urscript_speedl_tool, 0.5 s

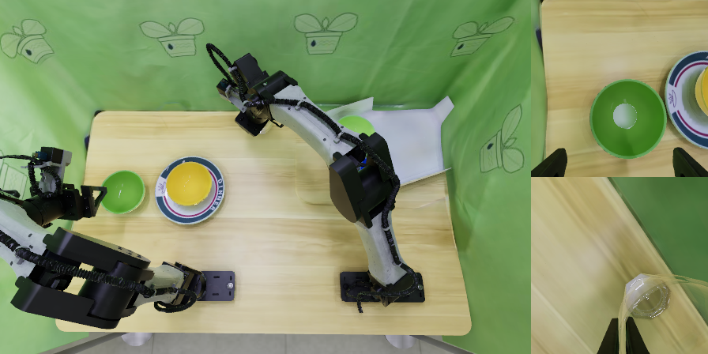R -48 746 400, -24 94 25, 59 -6 81, 6. L -415 673 189, 18 81 56, 98 -13 -12, 80. Camera 830, -1 95 31, 100 1 0

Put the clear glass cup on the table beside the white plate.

speedl(in_tool([0.031, -0.006, -0.112, 0.01, 0.00, 0.00]), a=5) # right
rq_move(255) # right
speedl(in_tool([0.000, 0.000, 0.000, 0.00, 0.00, 0.00]), a=5) # left
rq_move(37) # left
